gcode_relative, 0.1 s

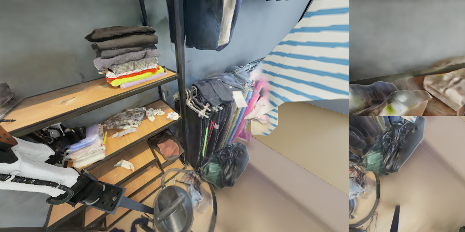R 271 -445 599, 47 0 -88, 1 -100 1, 94. L 208 664 409, 85 45 -26, 48 -87 8, 83. Camera -4 25 768, 71 23 -67, 21 -97 -11

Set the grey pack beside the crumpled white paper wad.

T2 G91 G1 X0.4 Y0.1 Z-0.1 A0.0 B0.0 C0.0 S84.2
